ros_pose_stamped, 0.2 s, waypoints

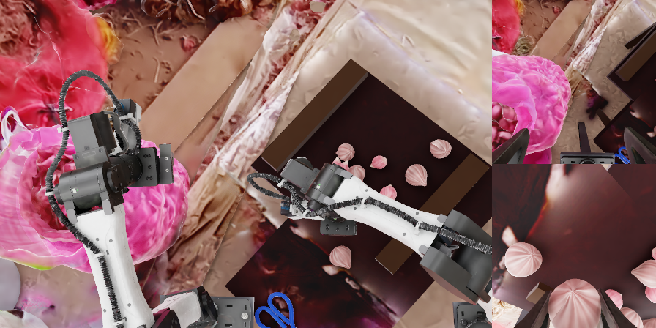R 204 13 84, -4 -7 -100, 100 -5 -4, 44. L 272 361 323, 42 0 -91, 1 -100 0, 94. Camera 5 -15 1280, 25 19 -95, 3 -98 -19
right_pose: {position: {x: 0.2035, y: 0.0127, z: 0.0836}, orientation: {x: 0.723, y: 0.690, z: -0.038, w: 0.009}}
right_gripper: {position: 0.0437}
left_pose: {position: {x: 0.2724, y: 0.3605, z: 0.3234}, orientation: {x: -0.977, y: -0.006, z: -0.214, w: 0.001}}
left_gripper: {position: 0.0940}

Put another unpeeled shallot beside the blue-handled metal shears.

right_pose: {position: {x: 0.1630, y: 0.0316, z: 0.1015}, orientation: {x: 0.777, y: 0.630, z: -0.008, w: -0.001}}
right_gripper: {position: 0.0398}
left_pose: {position: {x: 0.2722, y: 0.3604, z: 0.3235}, orientation: {x: -0.977, y: -0.005, z: -0.214, w: 0.001}}
